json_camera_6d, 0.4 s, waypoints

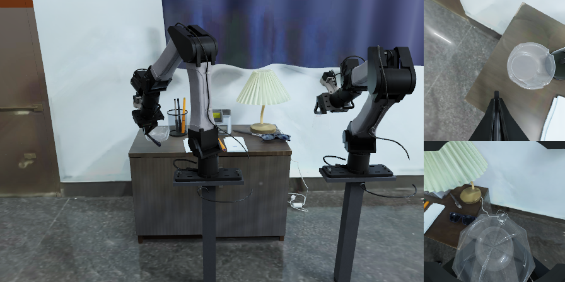R 412 -115 1376, -24 29 93, 96 -10 28, 60. L -247 -37 1394, -24 66 71, 85 -22 48, 8. Camera 691, -1 -94 -35
{"right": {"position": [0.412, -0.115, 1.376], "rotation": [-0.171, -0.953, 0.251, 0.955, -0.098, 0.279], "gripper": 0.060}, "left": {"position": [-0.247, -0.037, 1.394], "rotation": [-0.473, -0.719, 0.509, 0.849, -0.217, 0.482], "gripper": 0.008}}

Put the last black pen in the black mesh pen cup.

{"right": {"position": [0.412, -0.115, 1.376], "rotation": [-0.171, -0.952, 0.253, 0.955, -0.097, 0.280], "gripper": 0.049}, "left": {"position": [-0.226, -0.117, 1.399], "rotation": [-0.271, -0.938, 0.216, 0.910, -0.176, 0.375], "gripper": 0.000}}
